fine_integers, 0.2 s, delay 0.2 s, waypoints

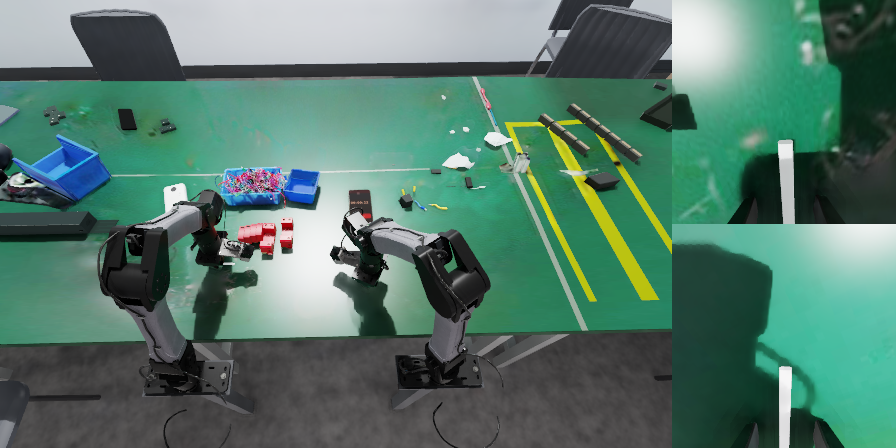R 252 -151 14, -2 -1 -100, 89 -45 -1, 34. L 316 279 14, -3 1 -100, -100 9 3, 35. Camera -164 -46 989, 52 -2 -85, -3 -100 0
25219,-15130,1361,26702,16527,-329,3446,31649,27906,1423,21108,-23054,-360,3516

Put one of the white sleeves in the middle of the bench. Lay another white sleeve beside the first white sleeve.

24976,-15296,785,26855,16294,-643,2946,31632,27929,932,21430,-22773,-390,2998
